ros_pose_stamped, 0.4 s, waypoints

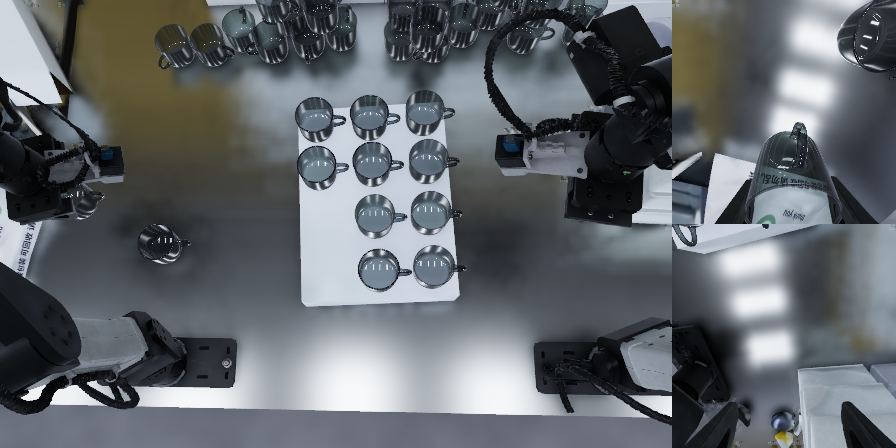R 202 -230 190, 0 0 -100, 99 -15 0, 73. L 219 436 113, 1 0 -100, -97 -25 -1, 51. Camera -15 8 851, 25 7 -96, 2 -100 -7
right_pose: {position: {x: 0.2025, y: -0.2305, z: 0.1901}, orientation: {x: -0.759, y: -0.651, z: -0.002, w: 0.000}}
right_gripper: {position: 0.0734}
left_pose: {position: {x: 0.2186, y: 0.4356, z: 0.1131}, orientation: {x: -0.792, y: 0.611, z: -0.003, w: 0.004}}
left_gripper: {position: 0.0512}

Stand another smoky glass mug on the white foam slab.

right_pose: {position: {x: 0.2029, y: -0.2303, z: 0.1909}, orientation: {x: -0.759, y: -0.651, z: -0.003, w: 0.000}}
right_gripper: {position: 0.0746}
left_pose: {position: {x: 0.2058, y: 0.2793, z: 0.1227}, orientation: {x: -0.779, y: 0.628, z: -0.004, w: 0.002}}
left_gripper: {position: 0.0415}
